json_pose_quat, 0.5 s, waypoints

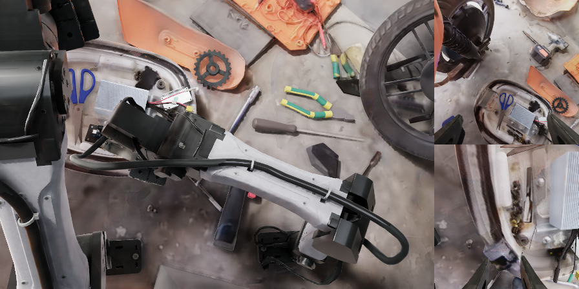R 190 128 143, 13 19 -97, 96 -28 8, 32. L 318 272 425, 69 17 -70, 30 -95 7, 91. Camera 48 154 884, 21 -22 -95, -5 -98 21
{"right": {"position": [0.190, 0.128, 0.143], "rotation": [0.037, -0.791, -0.601, -0.112], "gripper": 0.032}, "left": {"position": [0.318, 0.272, 0.425], "rotation": [0.026, -0.910, -0.155, -0.384], "gripper": 0.091}}

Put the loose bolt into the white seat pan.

{"right": {"position": [0.102, 0.091, 0.107], "rotation": [0.095, -0.818, -0.539, -0.179], "gripper": 0.034}, "left": {"gripper": 0.092}}
